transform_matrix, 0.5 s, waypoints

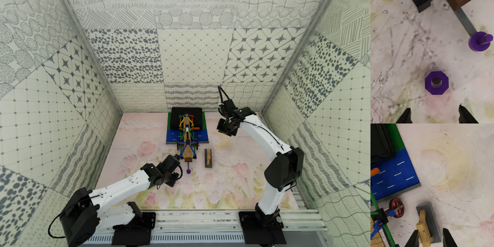R 403 -161 203, 36 4 -93, -34 -92 -18, 25. L 194 132 87, 35 -19 -92, -50 -86 -1, 50. Camera -99 53 877, 64 0 -77, -1 -100 -1
right matrix: 0.866 -0.342 0.365 0.403 -0.383 -0.923 0.043 -0.161 0.322 -0.177 -0.930 0.203; gripper: 0.025
left matrix: 0.791 -0.504 0.347 0.194 -0.466 -0.864 -0.193 0.132 0.397 -0.008 -0.918 0.087; gripper: 0.050

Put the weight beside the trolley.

right matrix: 0.866 -0.342 0.365 0.404 -0.382 -0.923 0.043 -0.161 0.322 -0.177 -0.930 0.203
left matrix: 0.785 -0.496 0.372 0.198 -0.447 -0.869 -0.214 0.127 0.429 0.001 -0.903 0.098; gripper: 0.049
